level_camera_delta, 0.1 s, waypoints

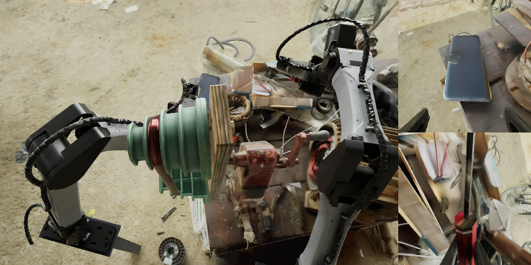R 321 638 511, -4 87 50, 38 -45 81, 20. L -17 730 465, 26 55 79, 95 1 -32, 93. Camera 790, 0 89 46, 100 0 0

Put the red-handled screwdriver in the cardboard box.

R496521547505506497480 L500501500500500500501
